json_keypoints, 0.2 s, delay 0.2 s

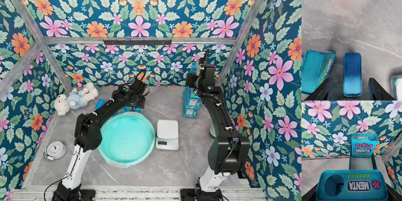R 520 -312 320, 89 -4 -46, -5 -100 0, 80. L 492 14 125, 48 -10 -87, -20 -98 0, 59. Camera -112 -61 905, 63 -1 -78, -1 -100 0
{"right": {"points": [413.3, -306.7, 375.9, 521.9, -261.8, 320.4, 517.2, -361.4, 320.2]}, "left": {"points": [435.1, 25.8, 229.6, 484.4, -24.8, 124.9, 500.2, 52.5, 124.7]}}

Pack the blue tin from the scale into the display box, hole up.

{"right": {"points": [415.5, -327.3, 382.2, 526.1, -291.9, 328.3, 518.4, -381.0, 328.0]}, "left": {"points": [436.8, 23.1, 227.9, 488.1, -26.6, 123.5, 502.9, 51.6, 124.0]}}
